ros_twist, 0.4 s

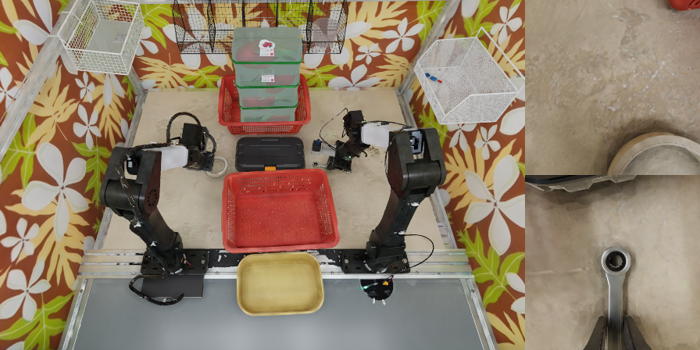R 346 -212 12, 9 34 -94, 97 -24 1, 16. L 358 248 15, 43 -7 -90, -18 -98 0, 9. Camera -185 27 887, 49 1 -87, 0 -100 -1

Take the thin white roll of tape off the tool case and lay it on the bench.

right_twist: {linear: {x: 0.005, y: 0.001, z: 0.001}, angular: {x: 0.00, y: -0.02, z: 0.01}}
right_gripper: {position: 0.030}
left_twist: {linear: {x: 0.000, y: 0.001, z: 0.000}, angular: {x: 0.00, y: 0.00, z: 0.00}}
left_gripper: {position: 0.024}
